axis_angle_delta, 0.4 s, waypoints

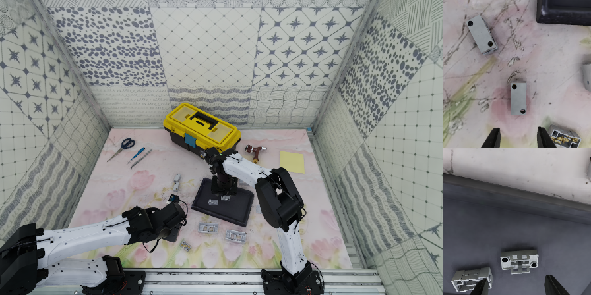R 317 -75 52, -1 0 -100, -10 -100 0, 48. L 168 123 71, 36 -11 -93, -27 -96 1, 32. Camera -109 -63 886, 63 0 -77, 0 -100 0

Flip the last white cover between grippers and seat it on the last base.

right position: 0.1 -0.3 -2.1; rotation: -0.54 0.27 0.80 0.6; gripper: 4.9
left position: 0.0 0.0 0.0; gripper: 3.3
